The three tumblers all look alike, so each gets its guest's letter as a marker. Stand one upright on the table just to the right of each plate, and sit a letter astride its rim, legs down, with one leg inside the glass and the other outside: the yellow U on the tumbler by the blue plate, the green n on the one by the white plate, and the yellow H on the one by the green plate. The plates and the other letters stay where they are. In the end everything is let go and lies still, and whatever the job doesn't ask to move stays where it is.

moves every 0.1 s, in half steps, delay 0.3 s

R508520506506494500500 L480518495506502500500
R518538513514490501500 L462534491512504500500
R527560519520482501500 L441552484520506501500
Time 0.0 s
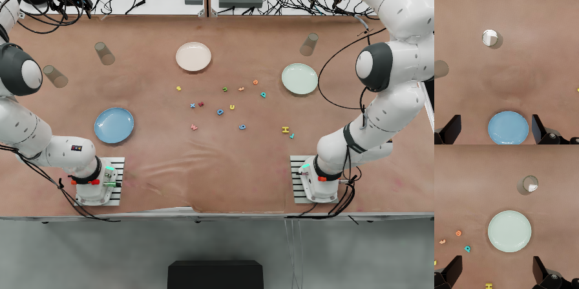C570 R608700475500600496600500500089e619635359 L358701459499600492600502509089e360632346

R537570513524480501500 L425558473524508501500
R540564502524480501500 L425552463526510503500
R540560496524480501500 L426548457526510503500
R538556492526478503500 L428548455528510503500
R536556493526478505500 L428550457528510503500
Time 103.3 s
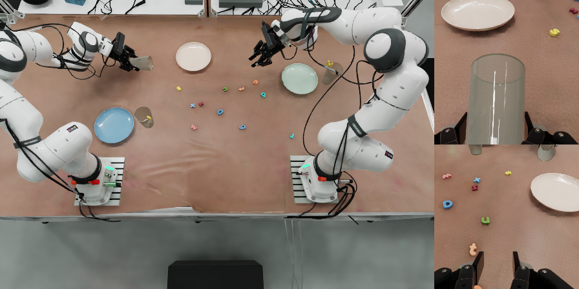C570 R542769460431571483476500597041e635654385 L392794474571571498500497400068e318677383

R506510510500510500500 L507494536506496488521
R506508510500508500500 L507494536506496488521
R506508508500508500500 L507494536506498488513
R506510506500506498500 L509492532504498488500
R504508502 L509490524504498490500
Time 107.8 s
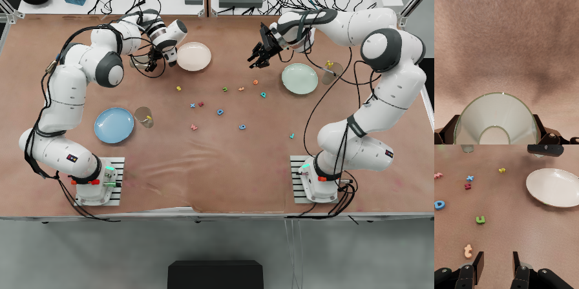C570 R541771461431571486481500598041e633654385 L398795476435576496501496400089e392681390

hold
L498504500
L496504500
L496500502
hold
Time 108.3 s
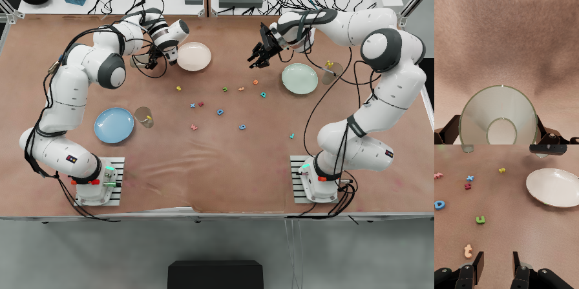C570 R541771461431571486481500598041e633654385 L399793479433574500500501400089e394682389

hold
hold
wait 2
L500502498498500498469
L500502498498500498469
L500502498498500498470
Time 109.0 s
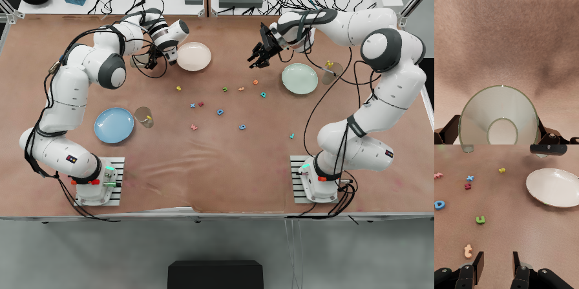C570 R541771461431571486481500598041e633654385 L398793479433574500501501400089e394682390

L502502496498500498479
L502502496498500498479
L504502496498500498479
L504502496
L504502496
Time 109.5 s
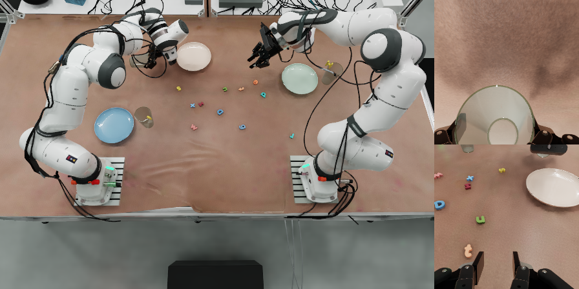C570 R541771461431571486481500598041e633654385 L398793479433574500501501400079e393682390

L504502496
L504502496
L508474496498500496490
L510446498
L530406501498496488490
L544372502501494482490
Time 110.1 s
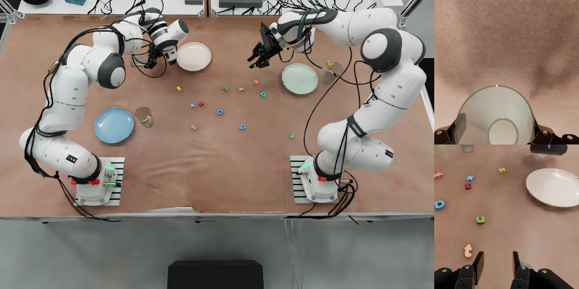C570 R541771461431571486481500598041e633654385 L398793479433574500501500400079e393681390

L564352505501492472490
L574346503501492468490
L590362504501490462490
L604380504502488458490
L604416506502488458490
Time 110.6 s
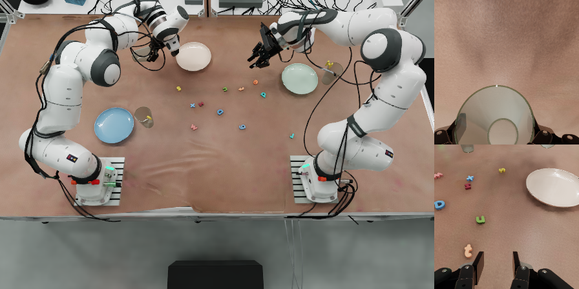C570 R541771461431571486481500598041e633654385 L407778481441581499502500400079e391675388

L600442508502488460490
L590462510501490464490
L590474512501490464490
L595480516503490464490
L595486520505490464490
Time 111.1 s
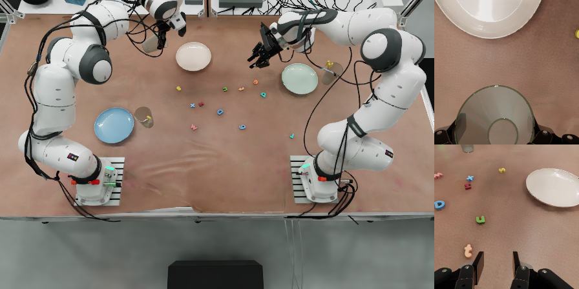C570 R541771461431571486481500598041e633654385 L426758482464593497509500400079e389668385

L601494522507488462490
L605500522508486460490
L599504522507484462490
L599506522507484462490
L601506520507484462490
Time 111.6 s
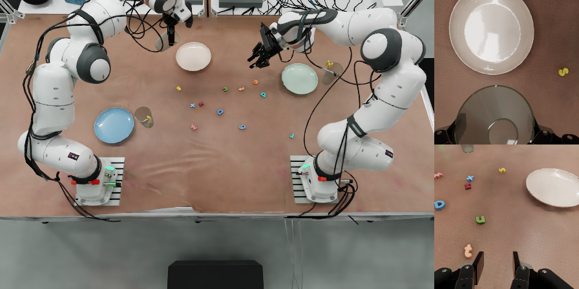C570 R541771461431571486481500598041e633654385 L442753483485599497512499401079e388668385

L599508518507484462490
L601510516507484462490
L602512514507484462490
L596514512507486464490
L596518510507486464490
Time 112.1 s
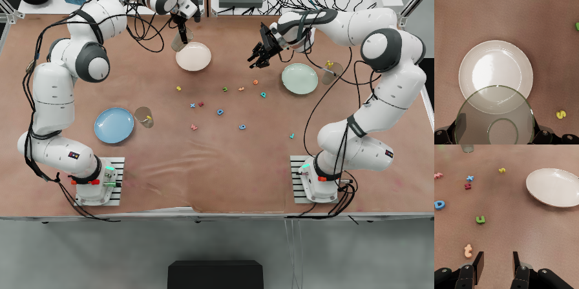C570 R541771461431571486481500598041e633654385 L460753486508600501518500402079e387670386

L596522508507486462490
L588522505507486466490
L588528505507486466490
L588532505507486466490
L576530505505488470490
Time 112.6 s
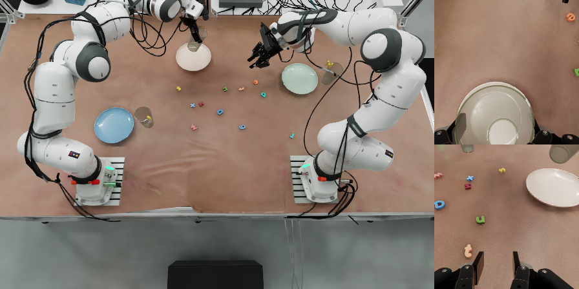C570 R541771461431571486481500598041e633654385 L478755489530595508523501403079e387673388

L574540505505488470490
L576548505505486470490e520540509
L562542504503488476490e518532507
L560552502505490478490
L562556502507492478490
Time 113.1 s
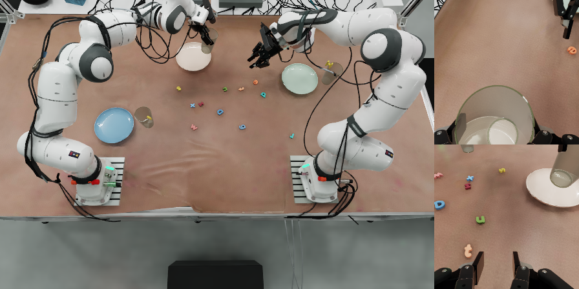C570 R541771461431571486481500598041e633654385 L492759490547587515528501404079e389677390

L550540502507494482490
L550546502507496482490
L546544502505496484490
L540534504505498486490
L538534505504498488490
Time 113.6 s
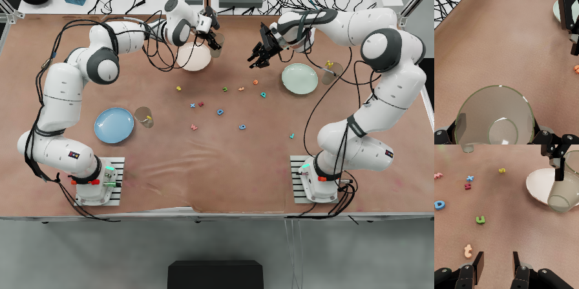C570 R541771461431571486481500598041e633654385 L501768491556580520533500406079e391684392

L536530507506498490490
L534528507506498490490
L532522505504498492490
L528520503504498492490
L524518505504498494490
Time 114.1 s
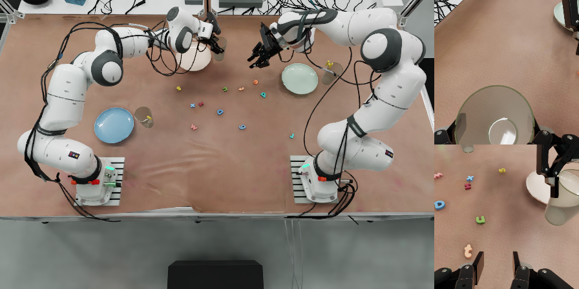C570 R541771461431571486481500598041e633654385 L505775491560577521534499406079e392690393

L522520503504498494490
L522518503504498494490
L522518501
L522518501
L520514501
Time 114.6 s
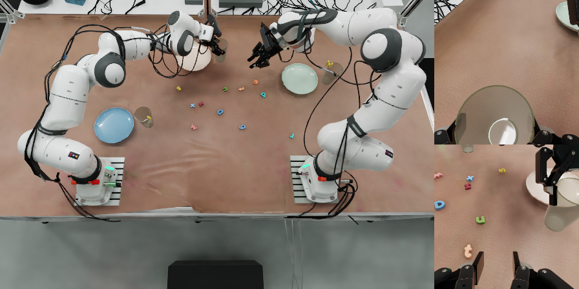C570 R541771461431571486481500598041e633654385 L506778492562576522535499406079e393694393

L520510501
L520506501
L520504499
L520502499
L518504499
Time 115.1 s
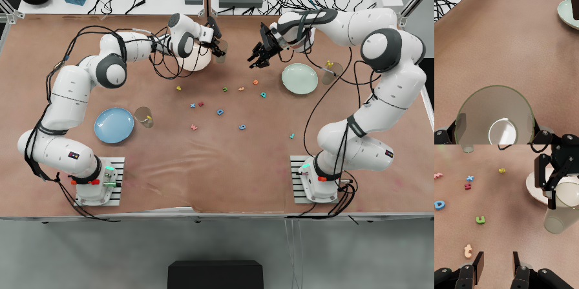C570 R541771461431571486481500598041e633654385 L506780492562575523535499406079e393695394

L510504500
L502504502
L496502504
L494500504
L494500504
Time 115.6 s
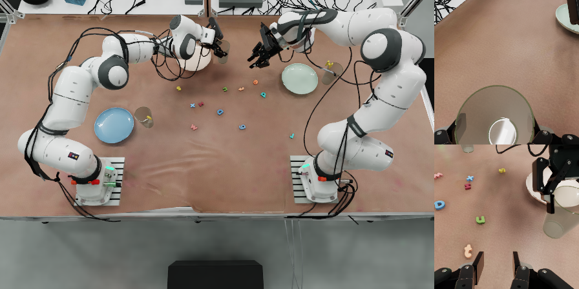C570 R541771461431571486481500598041e633654385 L509780491564573523535500406079e395697393

L496500500
hold
hold
hold
hold
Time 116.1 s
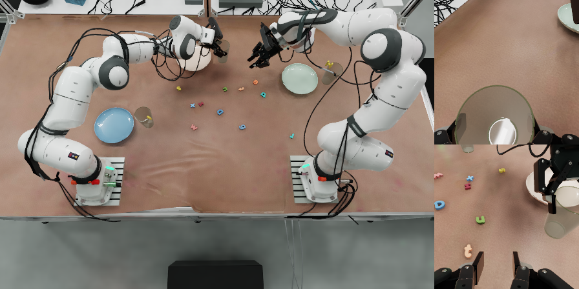C570 R541771461431571486481500598041e633654385 L509781492564573524535500406079e395697393

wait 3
L498498498498500502514
L498498498498500502510
L498498498498500502510
L498498498498500502505
hold
hold
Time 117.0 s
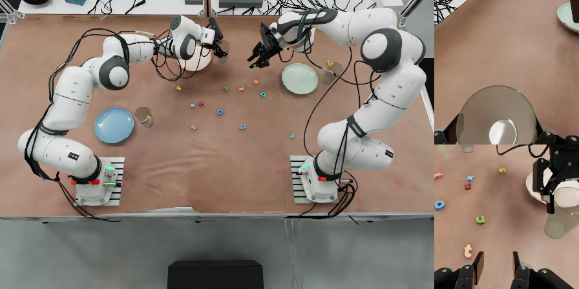C570 R541771461431571486481500598041e633654385 L509781492563573524535500406086e395697393

hold
hold
hold
hold
hold
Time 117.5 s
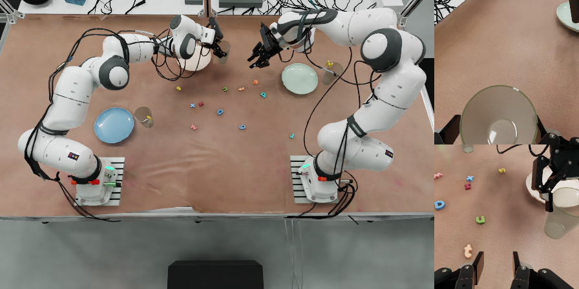C570 R541771461431571486481500598041e633654385 L509781492563574524535500406089e395697393

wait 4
R480504487500496500500
R461508472500492502500
R440514456500486500500 L486482497
R426522443500482500500 L470464493
R438526450500484498500 L468460491
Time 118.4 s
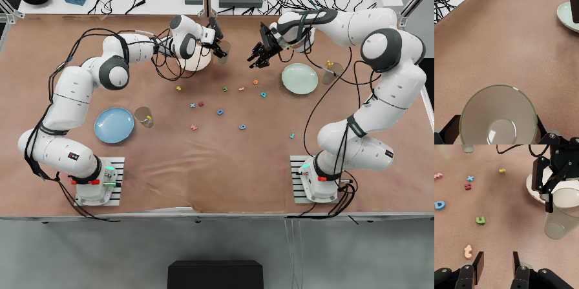C570 R540771460431571486480500598041e632654386 L509781492563574523535500406089e395696393

R442528452502486496500 L448448488
R448530456504486496500 L435440485498498500500
R452530460504486496500 L429436481
R455536462504488494500 L420436487498496498500
R459540466504488494500 L418440493500494496500
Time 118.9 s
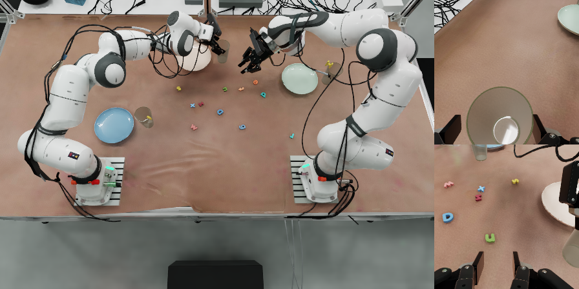C570 R528772452431569479472501596041e629656387 L505775493562574524536501407089e392691393

R463544471506488494500 L416444499500492496500
R477538481506492494500 L440462494
R482540487506492494500 L442466500500494496500
R484540489504492494500 L442466508500494496500
R484544487504492494500 L435462517500492496500
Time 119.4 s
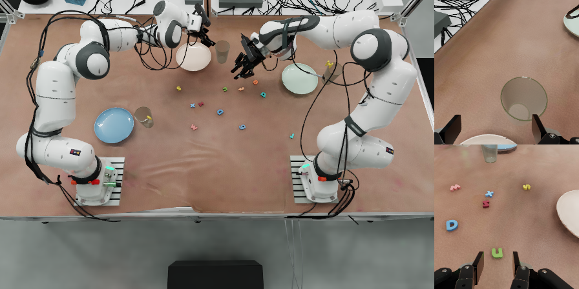C570 R519775445432568474466501594041e626658389 L491764496560575527540500408089e383679393

R486538493504494494500 L449470512500494496500
R488538498506494494500 L443468514500494496500
R490536500506494494500 L441466514500494496500
R490538502506494494500 L433462519500492496500
R494534502506496494500 L448468510500494496500
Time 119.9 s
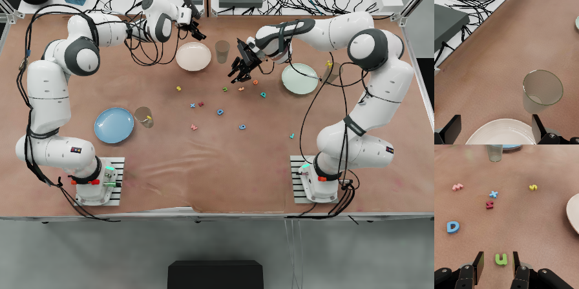C570 R516778441432568472463501593041e624660391 L479759501559575530545501411089e377673392

R496530506506496494500 L446468510498494498500
R500526506506496494500 L444466510498494498500
R502522508506496494500 L435464517498492498500
R502522508506498494500 L448472510
R502522506506498494500 L443472512498494498500
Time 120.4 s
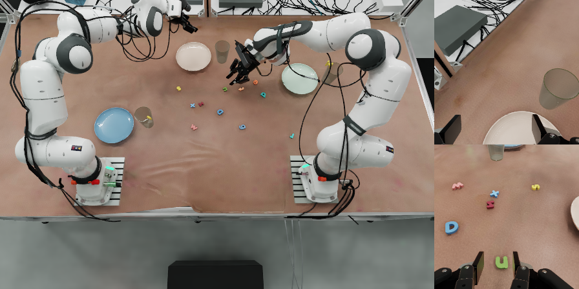C570 R514780440433568471462501592041e624661392 L468754508557574535551501414089e372670391

R500520504504498494500 L441470514498494498500
R498514502 L433466519498492498500
R498506502 L447472512
L445470516498494498500
L443468520498494498500
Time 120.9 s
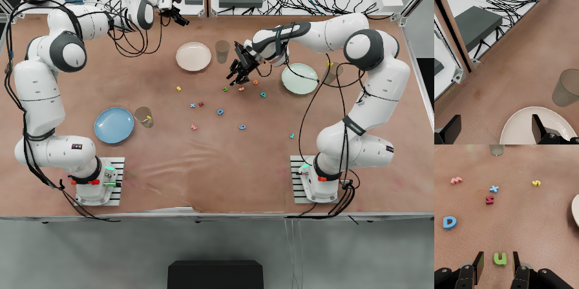C570 R515783441434570472461499592041e623662393 L457748514555574538556501417089e368668390

L439466526498492498500
L449470522498494498500
L453472520500494498500
L461476518
L467480517500496498500
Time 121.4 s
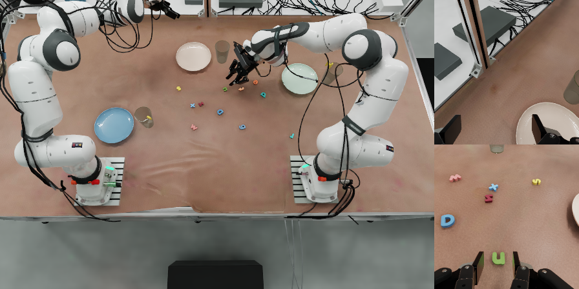C570 R514784441435571473460499592041e622662393 L445743519553575541561501420089e364665390

L469482515
L473484513
L480486509500498498500
L482488509
L484488507
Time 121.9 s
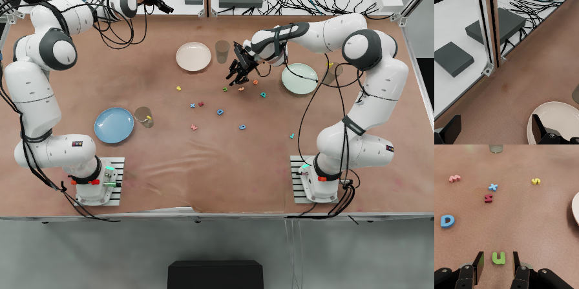C570 R514784441435571473461500592041e622662393 L438739523551574543563501423089e362665389

L484488507500498498500
L484488507
L488492504
L492494502
L496496500
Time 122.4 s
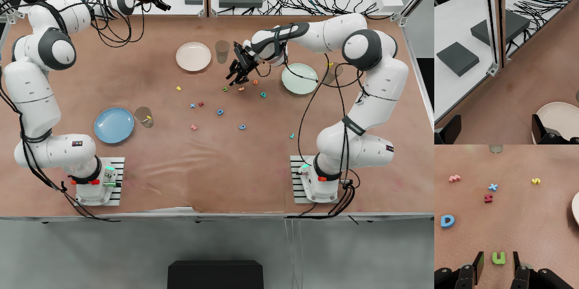C570 R514784441435571473461500592041e622662393 L434738525551574544565501424089e361665389

L498496498
L498496498
R500498496 L498496498
L498496498
L498496498
L500496498
L502498498
